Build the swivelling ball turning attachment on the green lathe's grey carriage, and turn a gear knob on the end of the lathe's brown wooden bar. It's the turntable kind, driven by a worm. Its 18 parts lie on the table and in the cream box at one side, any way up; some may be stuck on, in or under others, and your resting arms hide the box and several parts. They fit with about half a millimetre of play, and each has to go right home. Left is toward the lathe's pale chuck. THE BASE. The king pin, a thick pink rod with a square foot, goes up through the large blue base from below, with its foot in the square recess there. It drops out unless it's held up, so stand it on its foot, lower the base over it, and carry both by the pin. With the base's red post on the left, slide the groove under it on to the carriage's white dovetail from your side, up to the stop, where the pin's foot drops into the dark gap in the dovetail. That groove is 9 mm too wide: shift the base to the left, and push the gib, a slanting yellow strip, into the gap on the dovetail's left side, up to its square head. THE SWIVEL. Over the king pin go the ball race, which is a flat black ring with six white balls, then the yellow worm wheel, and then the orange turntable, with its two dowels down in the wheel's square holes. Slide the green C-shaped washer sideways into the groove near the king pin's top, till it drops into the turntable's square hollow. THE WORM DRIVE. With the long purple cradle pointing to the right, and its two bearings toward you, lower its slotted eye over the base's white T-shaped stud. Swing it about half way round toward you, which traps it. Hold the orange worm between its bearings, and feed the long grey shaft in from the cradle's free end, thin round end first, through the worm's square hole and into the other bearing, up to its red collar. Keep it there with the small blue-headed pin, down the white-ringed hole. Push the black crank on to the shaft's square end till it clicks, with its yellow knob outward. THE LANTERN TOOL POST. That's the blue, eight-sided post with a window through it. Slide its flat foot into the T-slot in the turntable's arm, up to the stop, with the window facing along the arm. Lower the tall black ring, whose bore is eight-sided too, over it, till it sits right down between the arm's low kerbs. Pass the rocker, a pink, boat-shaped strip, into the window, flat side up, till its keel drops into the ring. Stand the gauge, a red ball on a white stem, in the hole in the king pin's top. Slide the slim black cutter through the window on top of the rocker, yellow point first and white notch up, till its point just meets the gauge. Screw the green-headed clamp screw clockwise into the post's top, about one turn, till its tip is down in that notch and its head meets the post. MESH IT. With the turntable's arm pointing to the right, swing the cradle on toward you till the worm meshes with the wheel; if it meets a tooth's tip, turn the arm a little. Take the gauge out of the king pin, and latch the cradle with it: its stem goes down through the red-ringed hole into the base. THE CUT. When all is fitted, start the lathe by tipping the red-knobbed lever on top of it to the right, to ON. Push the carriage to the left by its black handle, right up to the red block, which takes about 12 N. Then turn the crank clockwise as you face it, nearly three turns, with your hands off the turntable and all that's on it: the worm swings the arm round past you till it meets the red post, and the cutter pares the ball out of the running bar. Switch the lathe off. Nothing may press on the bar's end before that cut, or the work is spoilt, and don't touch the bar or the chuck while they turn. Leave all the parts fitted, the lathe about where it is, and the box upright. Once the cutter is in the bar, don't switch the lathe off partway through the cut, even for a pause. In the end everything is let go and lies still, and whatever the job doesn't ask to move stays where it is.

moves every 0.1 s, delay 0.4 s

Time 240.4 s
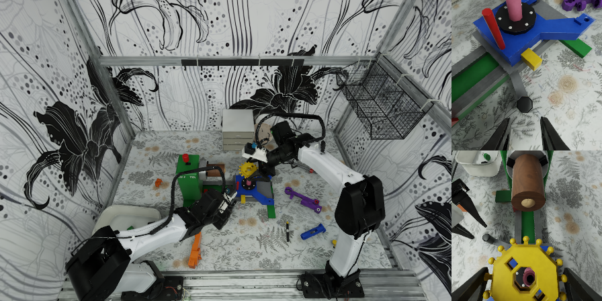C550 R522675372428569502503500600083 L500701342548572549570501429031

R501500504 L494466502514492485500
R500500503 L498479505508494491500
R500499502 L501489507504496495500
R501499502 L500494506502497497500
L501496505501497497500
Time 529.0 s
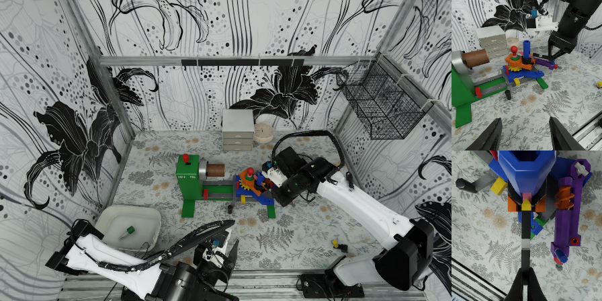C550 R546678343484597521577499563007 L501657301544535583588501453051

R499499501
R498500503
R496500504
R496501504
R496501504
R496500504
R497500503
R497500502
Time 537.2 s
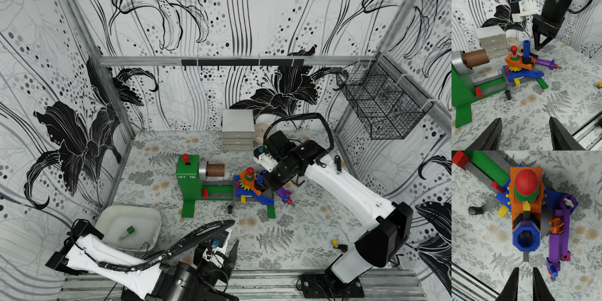C550 R539670353483596522578499563018 L501657301544535583588501453051

R492512510511499509500
R492510509511498509500
R491508511512498510500
R491507511512498510500
R492505511510499508500
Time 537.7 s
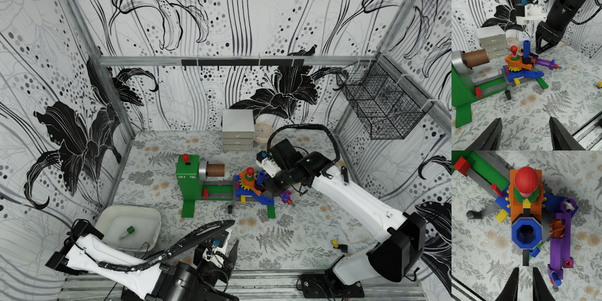C550 R540674352477592531578498563018 L501657301544535583588501453051

R493502510507499506500
R494500509505499504500
R496501507503499503500
R497503504502499502500
R498504503
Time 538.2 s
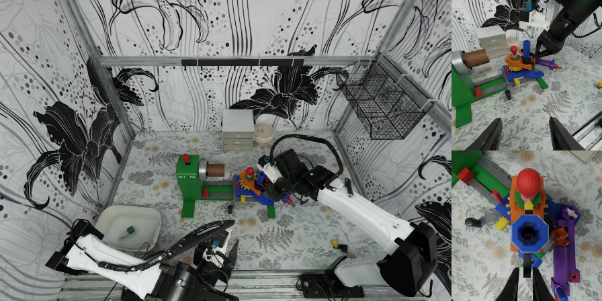C550 R538678353469586540577498563018 L501657301544535583588501453051

R499504502
R500501502
hold
hold
hold
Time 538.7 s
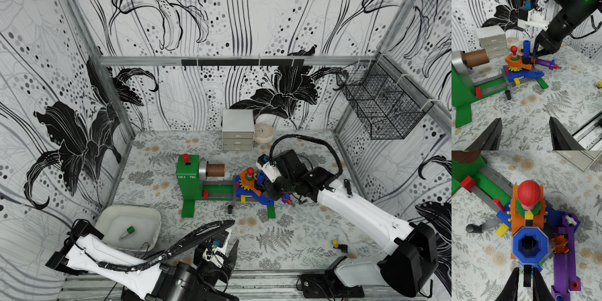C550 R537678354467584542577498564018 L501657301544535583588501453051

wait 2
R499503500
R498505502
R497507503
R497509504
R496511504
R496512504
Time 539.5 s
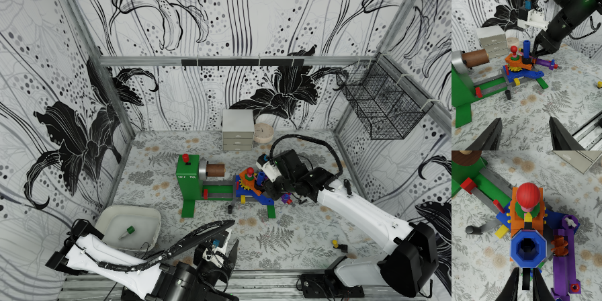C550 R537678355466584543577498564018 L501657301544535583588501453051

R496511504
R497510503
R497510502
R498509501
R498509501
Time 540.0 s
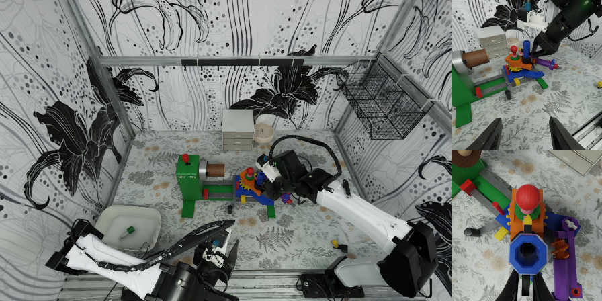C550 R537679356465583544577498564018 L501657301544535583588501453051

R498510501
R498508501
R499505500
hold
hold
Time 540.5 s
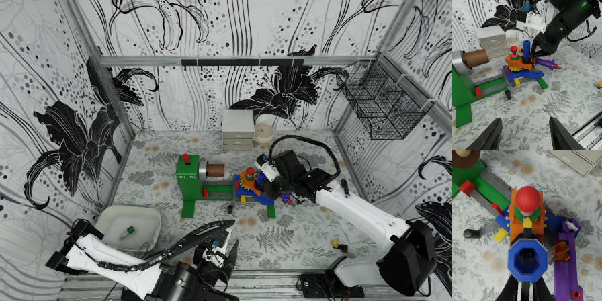C550 R536679357465583544577498564018 L501657301544535583588501453051

hold
R501500500500501500483
R501500500500501500483
R501500500500501500494
R501500500500500500494
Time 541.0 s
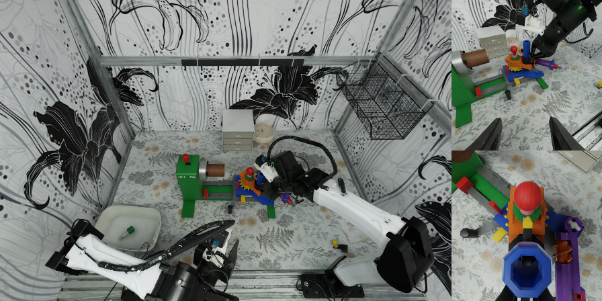C550 R536681357466584543577498564018 L501657301544535583588501453051

R501500500500500500494
R501499499498500498494
R501499498496500497494
R502499498494500495494
R502499497492500494494
R503499496491500493494
R504500495491500493494
R504500495491500493494
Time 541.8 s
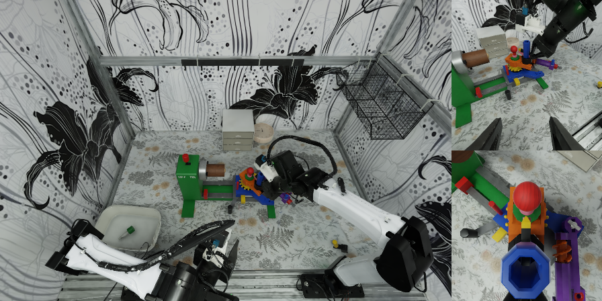C550 R536681357467584542577499564008 L501657301544535583588501453051

R505500494491500492494
R505501494492500494494
R505502494494500495494
R505502494496500496494
R504502495497500497494
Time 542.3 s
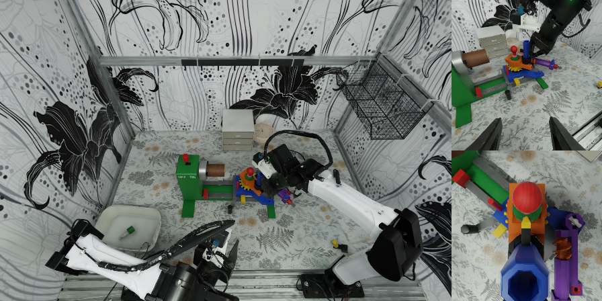C550 R536680357472589535577499564008 L501657301544535583588501453051

R504502495497500497494
R504502495497500497494
R503502496497500497494
R502502497498500498494
R502502497
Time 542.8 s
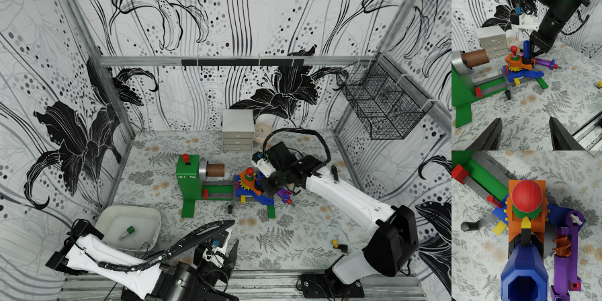C550 R536680357474591532577500564008 L501657301544535583588501453051

R502502498
R502502498
R502502498
R501502498
R501502498
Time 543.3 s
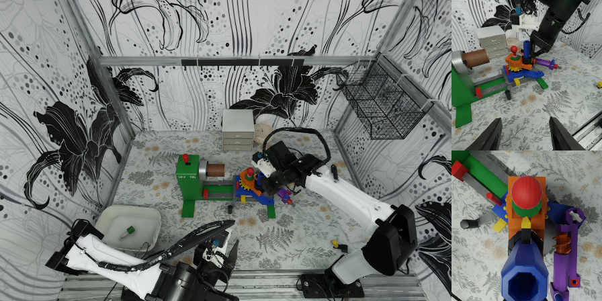C550 R536680356475592531577499564008 L501657301544535583588501453051

R501502498
R501502499
R501502499
R501502499
R501502499
R501502499
R501502499
R501502499
R501501498
R501501498
R501501497
R502501497
R502500496
R502501497
R502502497
R502501497
R502501497
R502501497
